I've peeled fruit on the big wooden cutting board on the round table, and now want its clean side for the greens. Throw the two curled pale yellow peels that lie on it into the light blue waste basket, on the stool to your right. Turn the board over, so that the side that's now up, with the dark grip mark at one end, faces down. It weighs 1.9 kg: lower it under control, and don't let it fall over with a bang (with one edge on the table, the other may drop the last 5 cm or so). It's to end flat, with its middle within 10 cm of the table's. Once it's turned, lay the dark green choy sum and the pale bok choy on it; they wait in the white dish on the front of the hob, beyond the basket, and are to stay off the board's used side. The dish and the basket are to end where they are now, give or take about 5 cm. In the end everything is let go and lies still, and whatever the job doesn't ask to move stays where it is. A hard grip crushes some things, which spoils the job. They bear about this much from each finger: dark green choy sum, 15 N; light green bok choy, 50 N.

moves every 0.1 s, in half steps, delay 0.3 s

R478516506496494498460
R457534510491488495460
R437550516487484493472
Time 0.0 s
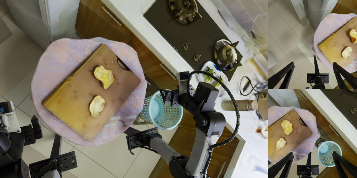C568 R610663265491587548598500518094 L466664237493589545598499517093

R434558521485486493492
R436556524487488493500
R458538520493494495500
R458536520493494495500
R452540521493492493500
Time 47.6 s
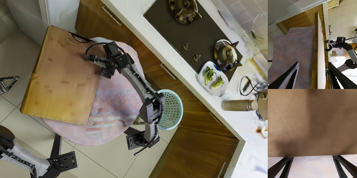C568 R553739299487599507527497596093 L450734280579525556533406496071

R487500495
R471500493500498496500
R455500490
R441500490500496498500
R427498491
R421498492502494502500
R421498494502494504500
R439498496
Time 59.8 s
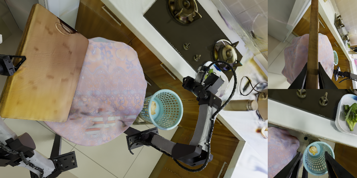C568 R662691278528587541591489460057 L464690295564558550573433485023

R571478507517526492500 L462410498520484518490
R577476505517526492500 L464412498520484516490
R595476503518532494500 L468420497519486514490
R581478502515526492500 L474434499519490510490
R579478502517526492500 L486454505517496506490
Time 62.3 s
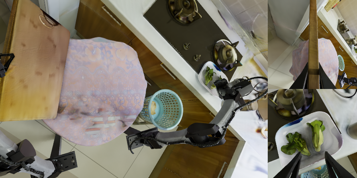C568 R718691273550581532549505413057 L457679294552561560581443487020

R512486497501506492500 L504502498
R512486497501506492500 L504500498
R512486497501506492500 L504502498
R512486497501506492500 L504502498
R510488499501504494500 L504502498
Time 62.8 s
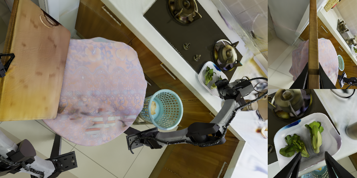C568 R720691272550581532547506412057 L457678294553560560581442487020

R506488501
R504490502
R502490502
R500492502
R500494502
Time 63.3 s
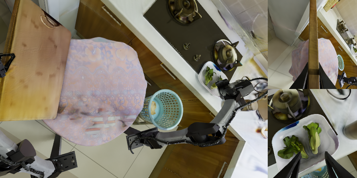C568 R721691272552580530544504410057 L457679294553560560580442486020

R498494502
R498494502
R498494502
R500494500
R500496500
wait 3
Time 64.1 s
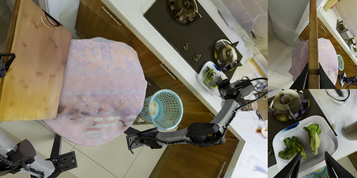C568 R721690272553579530544504410057 L457679294554560560580442486020

L520488494501500508490
L537478490504500516490
L561464486505500528490
L579452484506498538490
L571454487504496540490
L565458488504492540490
L553462489504484540490
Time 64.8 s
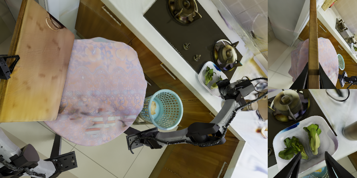C568 R721690272553579530544504410057 L463677293553560560582445482020

L533466489504478538490
L535470491506474540490
L539472492506474542490
L528478495506470538490
L532482497506470540490
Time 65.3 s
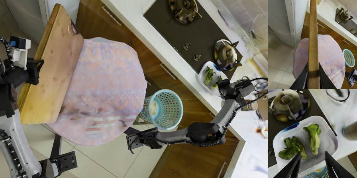C568 R721690272553579530544504410057 L482671289546566559589464471020

L532488497506466540490
L522490502506464538490
L526494501506462538490
L526498501508460537490
L516500502507456533490
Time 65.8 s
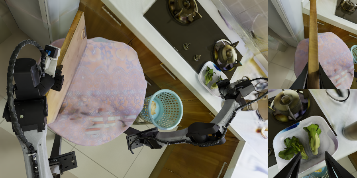C568 R721690272553579530544504410057 L498667285535570562592485464020

L518504500507454535490
L518506502509452535490
L510506503509450533490
L510510503511450533490
L512514501513450535490
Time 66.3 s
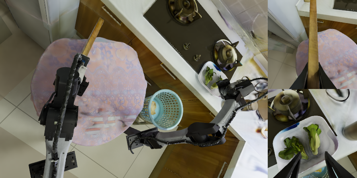C568 R721690272553579530544504410057 L514667282524572565591506459020

L504514504515450535490
L509520505516450537490
L511526507518450538490
L505526512518452536490
L509534513520454540490
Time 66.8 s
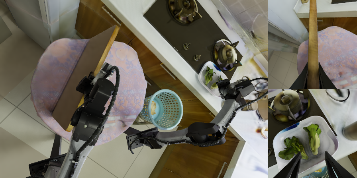C568 R721690272553579530544504410057 L528668278511572569588524460020

L513542513522454542490
L506542516522454542490
L508550515522456544490
L508556515525456546490
L500554516524456542490
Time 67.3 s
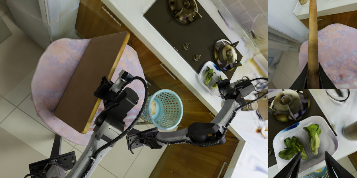C568 R721690272553579530544504410057 L541672274499569573583541462020

L502562516524456544490
L501566514525458546490
L493562513524458542490
L493570511524460544490
L491574507525460546490
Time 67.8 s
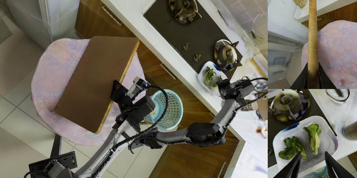C568 R721690272553579530544504410057 L554679272487561578573559465020

L485572508524460544490
L482578506525462546490
L480582502527464548490
L472574503524466544490
L468578503523466534490
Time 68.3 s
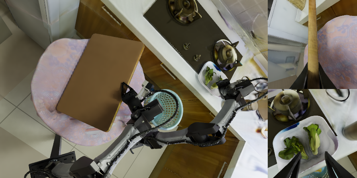C568 R721690272553579530544504410057 L566690271476552582561574471020

L466576503520468524490
L464582503520470518490
L468592503517470512490
L470604503515470509490
L470616503514470503490
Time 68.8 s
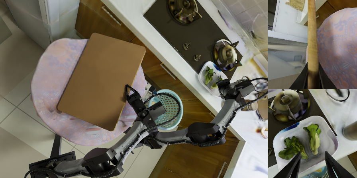C568 R721690272553579530544504410057 L573701270467543584548584476021

L464600503512472497490
L462602504511472493490
L461602508509472489490
L463608508509472487490
L458602506509474485490
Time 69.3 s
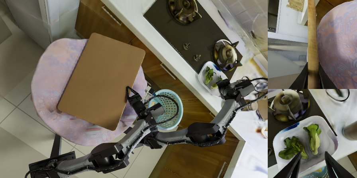C568 R721690272553579530544504410057 L577709268462536585539590480021

L458600506508474483490
L456596506508474481490
L458600506508474481490
L458602506506474481490
L458602506506474479490
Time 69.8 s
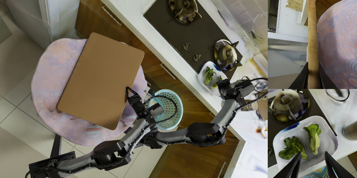C568 R721690272553579530544504410057 L578714268461534586537591481022

L459600508506474479490
L459600508506474477490
L457598508506474477490
L456592506506474477490
L456584506506474477490
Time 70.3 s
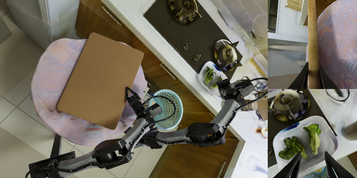C568 R721690272553579530544504410057 L579717268460533586536592482023

L454582506506474477490
L454580506506474477490
L454580506506474477490
L456576506506476477490
L460560506506476475490
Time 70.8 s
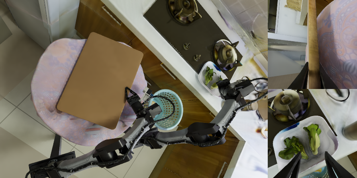C568 R721690272553579530544504410057 L579720268460532586535592482024

L466540503505480471490
L478524498505484471490
L493512493507488471490
L509502489507492471490
L517500488509494473490
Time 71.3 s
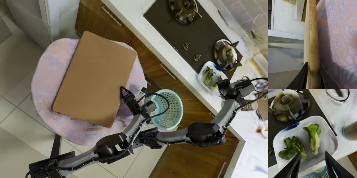C568 R721690272553579530544504410057 L573729270454531583535593484027

L519498490509496473490
L521498492508496475490
L522498494510498475490
L522496494510498475490
L524496496510498477490
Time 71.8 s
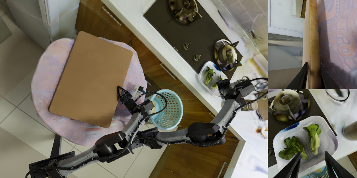C568 R721690272553579530544504410057 L570730270451532581536592485028

L522496500510498477490
L518494502510498477490
L518492504510498479490
L518492504510498481490
L518490504510498481490
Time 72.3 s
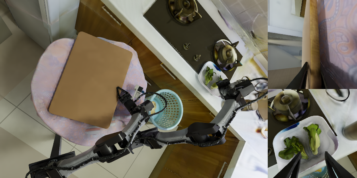C568 R721690272553579530544504410057 L570731269451534581537591485028

L518492504510498481490
L518492504510498481519
L518492504510498481519
L515486505509500489516
L496474504506506522500
L468474499501508554500
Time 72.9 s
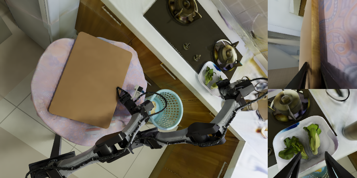C568 R721690272553579530544504410057 L572733269454539580549586486038

L441472496499508574500
L434472498500506578500
L443472495497506569500
L455474494496506559500
L477476492496506539500
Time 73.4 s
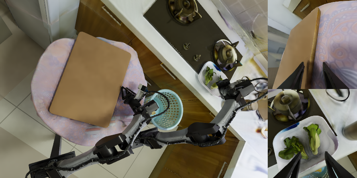C568 R721690272553579530544504410057 L581734270466549580573567490046

L491480491492506523500
L489456489492506525500
L483426488495506531500
L475398488498506536500
L459382488498506540500
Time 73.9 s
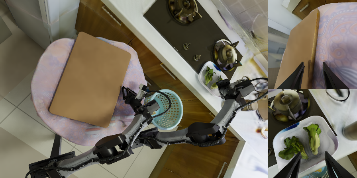C568 R721690272553579530544504410057 L582733269467552579575565488046

L446372485500504540500
L438366484500504540500
L418378482498500536500
L397394478495498533500
L379410474493496531500
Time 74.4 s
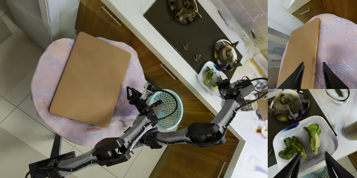C568 R721690272553579530544504410057 L585720269471556578579560487046

L394438480493498535500
L388456487493496533500
L380470484493494529500
L363476475489494527500
L390466485495496527500
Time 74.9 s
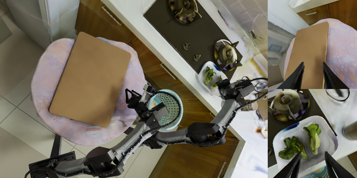C568 R721690272553579530544504410057 L577704265474560576584552488046

L394458488498496522500
L390466485496496520500
L369478475490494521500
L388476483492496525500
L390470485494498525500
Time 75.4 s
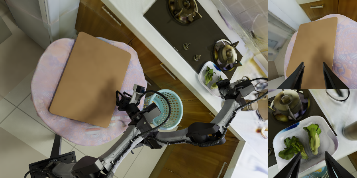C568 R721690272553579530544504410057 L563701261475566571589544491046

L389476479492498523500
L371482470488496523500
L387480479493498527500
L389476477492500525500
L387480473490500525500
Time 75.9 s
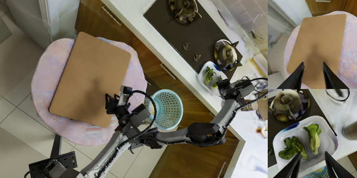C568 R721690272553579530544504410057 L549698258478572566594533495046

L370484468486498525500
L387486475489500529500
L389484471487504529500
L386490465483504532500
L369490458481502530500
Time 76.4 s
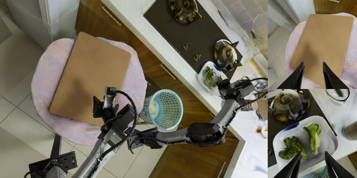C568 R721690272553579530544504410057 L536692256483575564598520503046

L388494463483504534500
R508504503496496504500 L389494459481506534500
R517510504493492509500 L387496457479508532500
R525514510489490511500 L371496452475504531500
R525526508489492511500 L391500454477506532500
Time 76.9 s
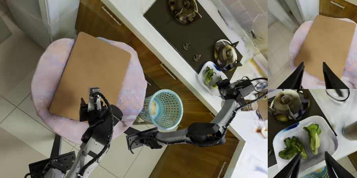C568 R721690272553579530544504410057 L523685254488577563599510508046

R518554504486490517500 L399500450477508532500
R517566504484490520500 L397500450475510531500
R525564510484488520500 L380492447474508527500
R519556506487490515500 L401494451477508530500
R510558503489492513500 L411486448477512528500
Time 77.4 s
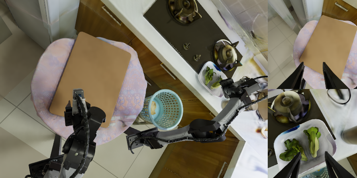C568 R725688273550581530547503412057 L510681252491579560599503511046

R502560500491494511500 L411486448476512524500
R509562505495496507500 L390482446474508523500
R509560505495498507500 L410490446476510524500
R513562507497498506500 L420490443474514523500
R519556510 L418494440472514519500
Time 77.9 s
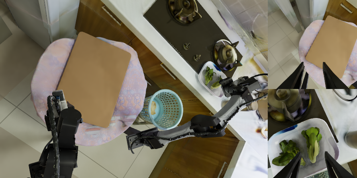C568 R728693274545585528551502414057 L495675249492581558599498516046

R519562512 L406490439471510517500
R517562510 L424500445472512519500
R517558510 L443514447468516519500
R519554510 L451520449466516517500
R517554508 L447518449468514517500
